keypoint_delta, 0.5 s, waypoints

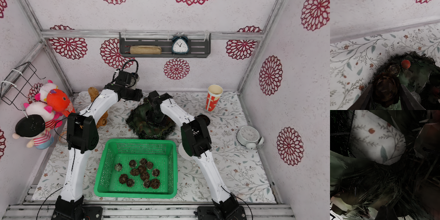R -59 824 570, -27 96 4, 94 27 -23, 0. L -148 733 728, 33 74 59, 93 -15 -33, 39. Camera 873, 1 76 65, 100 -1 0

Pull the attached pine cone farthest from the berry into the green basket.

R502526497512505491512503491 L500492497465504515537492490
